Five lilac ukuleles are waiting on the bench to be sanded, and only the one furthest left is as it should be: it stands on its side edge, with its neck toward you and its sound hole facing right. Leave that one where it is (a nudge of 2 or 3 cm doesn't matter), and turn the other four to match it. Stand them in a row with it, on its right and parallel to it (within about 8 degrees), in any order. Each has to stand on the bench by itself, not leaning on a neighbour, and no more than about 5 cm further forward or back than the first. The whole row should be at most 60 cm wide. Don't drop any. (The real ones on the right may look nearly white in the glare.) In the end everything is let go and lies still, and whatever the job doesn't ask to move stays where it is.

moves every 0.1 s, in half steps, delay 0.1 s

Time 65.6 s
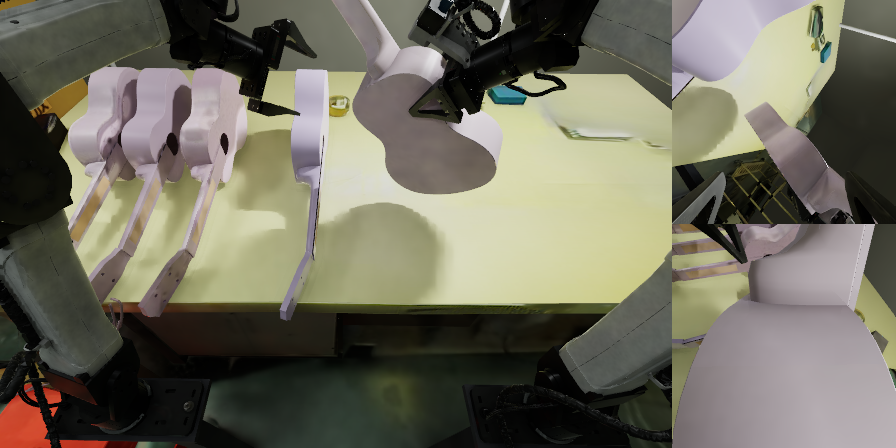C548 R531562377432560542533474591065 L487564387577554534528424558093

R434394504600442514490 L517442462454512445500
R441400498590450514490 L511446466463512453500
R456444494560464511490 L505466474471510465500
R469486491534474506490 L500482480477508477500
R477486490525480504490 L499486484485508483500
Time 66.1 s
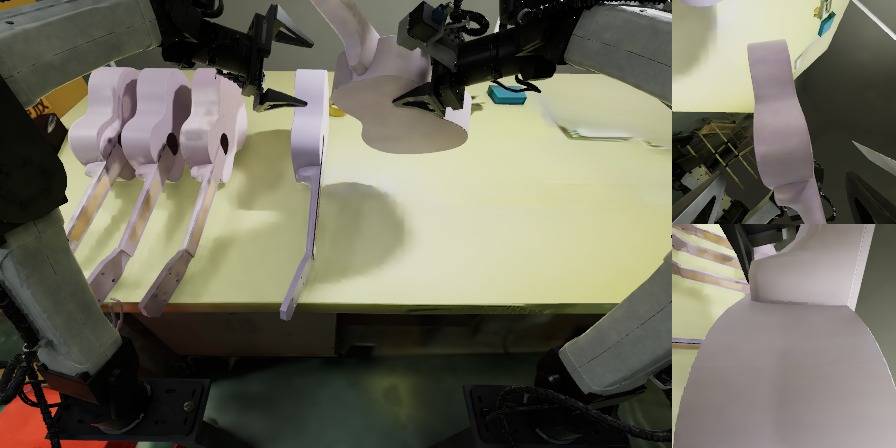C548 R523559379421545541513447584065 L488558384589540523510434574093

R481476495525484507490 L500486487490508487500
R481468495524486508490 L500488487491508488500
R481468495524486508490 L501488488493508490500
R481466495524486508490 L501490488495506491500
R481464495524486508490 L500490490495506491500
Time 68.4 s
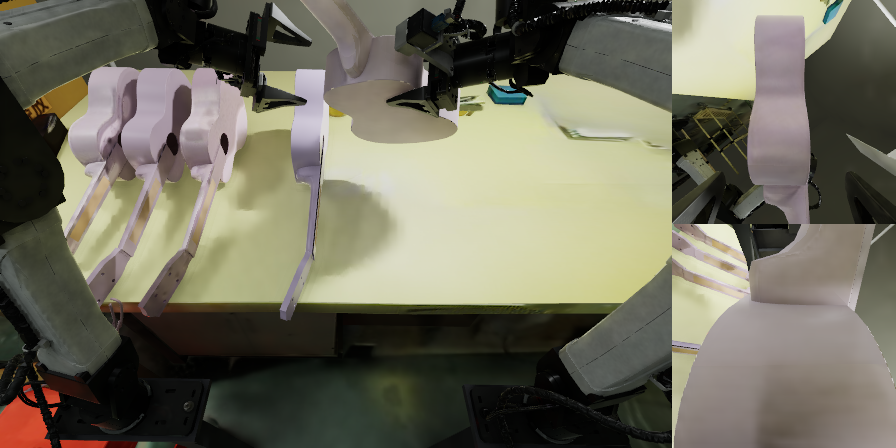C548 R520557378416539539508439579065 L489557382592535519508437577093

L561544512499494504500
R500506500 L558530522500494503500
R500508500 L552520530503492502500
R500508500 L550520531503494502500
R502506501 L549526528
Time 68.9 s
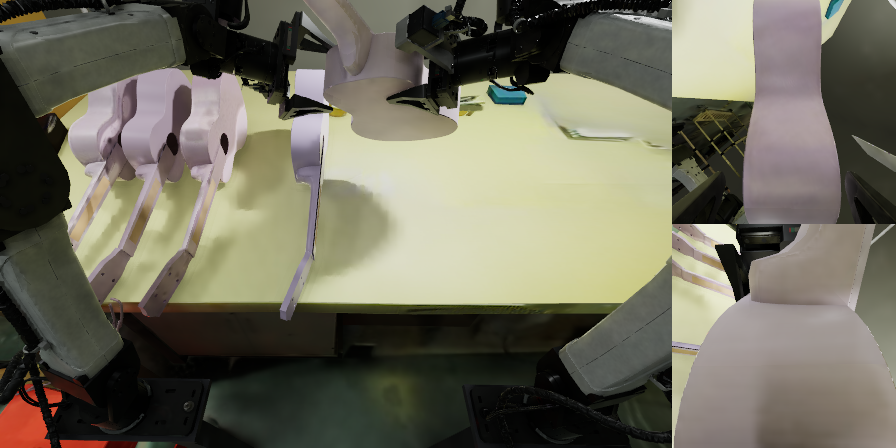C548 R520556378416538539508438578065 L499558381592535519508436576093

R500506500 L538536527496496502500
R500506500 L528540526493496502500
R500506500 L516536528495496504500
R502506501 L512536527495496504500
R502506501 L510536526496496505500
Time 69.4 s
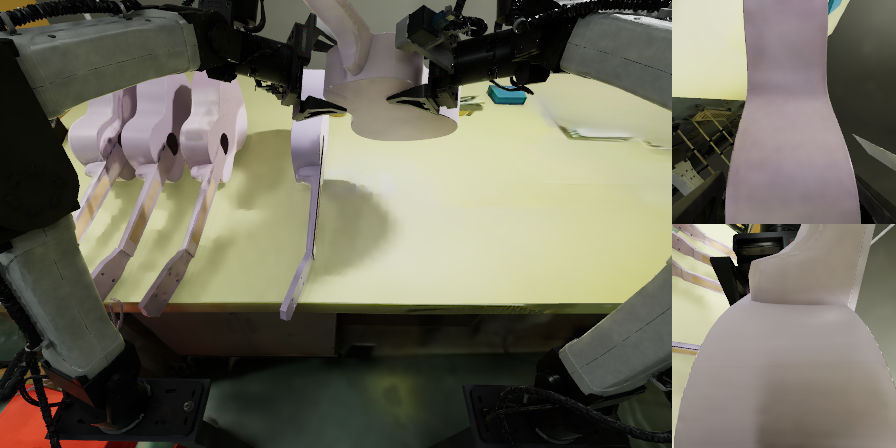C548 R520556378416538539508438578065 L504559381592534519508436576094

R500506500 L510534526496496505500
R500506500 L512534524496496505500
R500506500 L512534524496496505500
R502506501 L510528520496496505500
R500506500 L506512512
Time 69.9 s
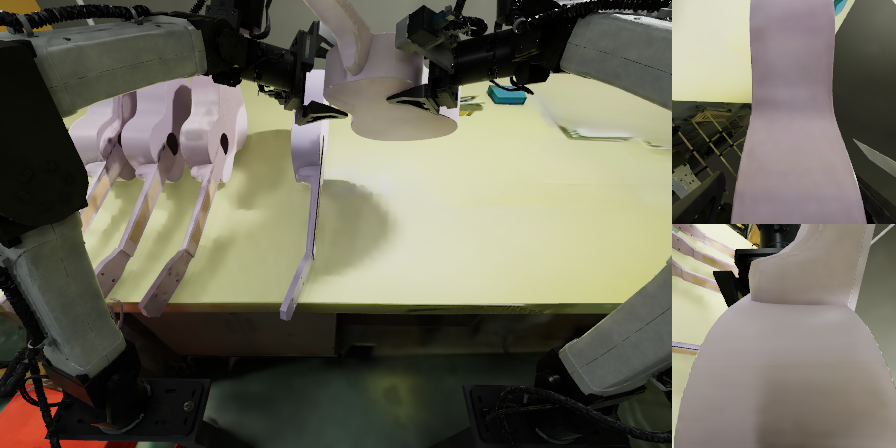C548 R520556378416538539508438578065 L505563383591536519508437578094

R500506500 L502494507
R500506500 L500486503
R500504500 L500492500
R502504501
R500504500
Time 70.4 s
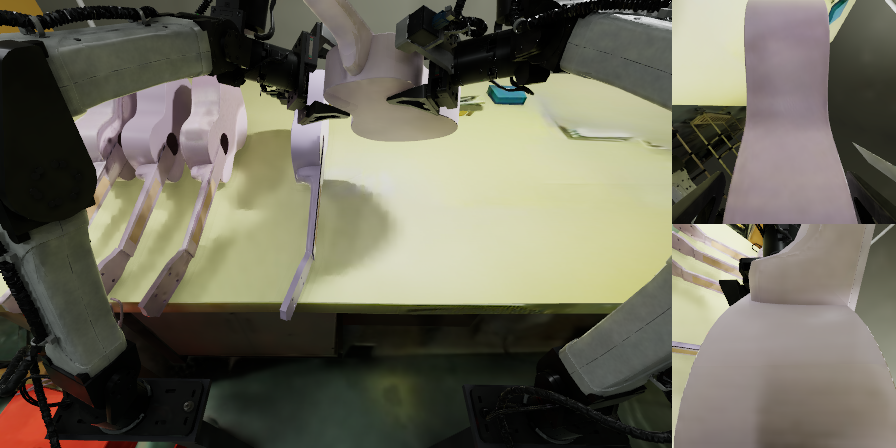C548 R520556378416539539508439578065 L505563384591536521508437577094

hold
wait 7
L500502497498502499460
L500502497498502499460
L500502497498502499460
L500502497498502499460
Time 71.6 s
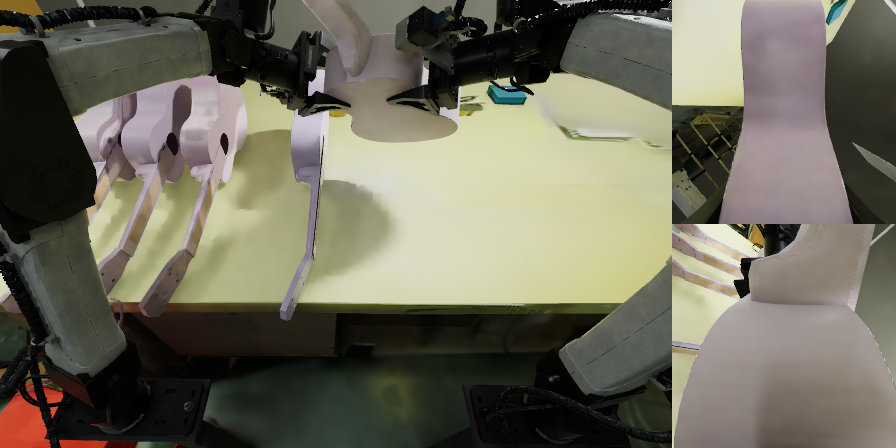C548 R520556378416539538508439579065 L505563384591536521508437577065

L500502497498502499460
L500502497498502499460
R502502501500502500530 L500502497
R502502501500502500530 L500502497
R502502501500500500525
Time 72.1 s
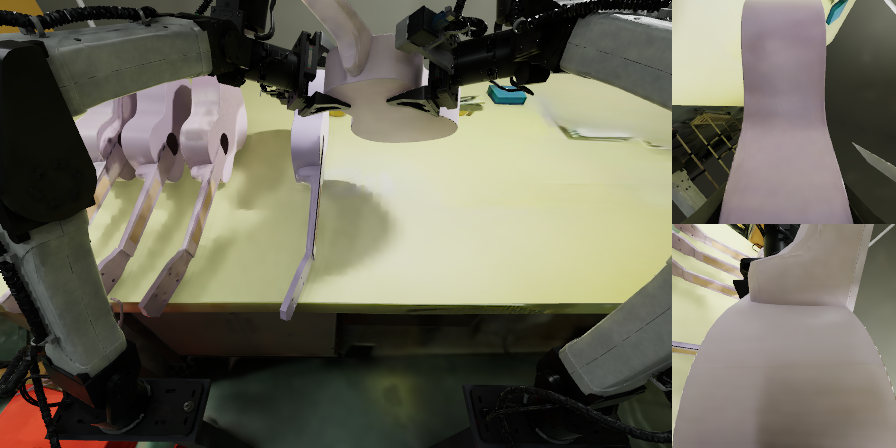C548 R520556378416538539508438578081 L505564384591537520508438578065

R502506497 L500492500
R526500477490502497500 L502482501505502496490
R547492455484502495500 L502480501507502498490
R563480435482498497500 L504480501507502498490
R567464420487490500500 L503480502508502496490
